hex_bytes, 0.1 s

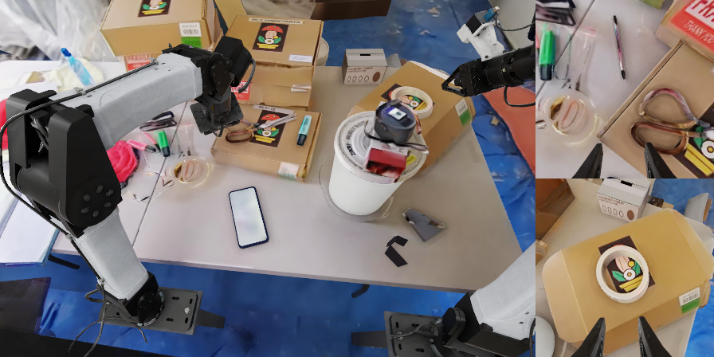R 402 414 493, -22 76 61, 94 1 33, 32. L -150 482 457, -21 89 39, 91 3 41, 40. Camera 621, -4 85 52, 100 5 0

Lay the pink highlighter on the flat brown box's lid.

800800800800800800A7F8D072C8C88AF7FF6C2927
